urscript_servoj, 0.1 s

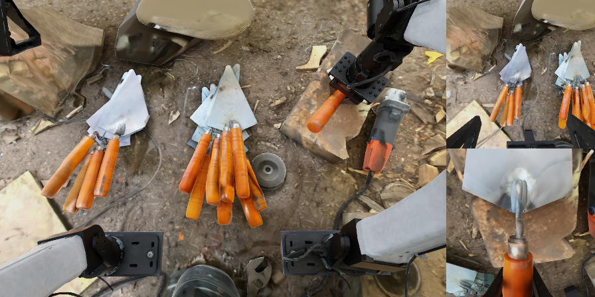R joints -8 107 70 -50 -1 33, 338 -274 152, 5 1 -100, -67 -74 -4, 28. L joints 13 77 97 -85 7 11, 272 271 423, 44 -2 -90, 0 -100 2, 95. Camera 59 -4 667, 29 0 -96, -1 -100 0
servoj([-0.1436, 1.8709, 1.2268, -0.8803, -0.0195, 0.5838]) # right
rq_move(181) # right
servoj([0.2330, 1.3440, 1.6956, -1.4787, 0.1220, 0.1958]) # left
rq_move(0) # left

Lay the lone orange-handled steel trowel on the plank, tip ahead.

servoj([-0.1506, 1.9420, 1.1967, -0.8305, -0.0220, 0.5572]) # right
rq_move(255) # right
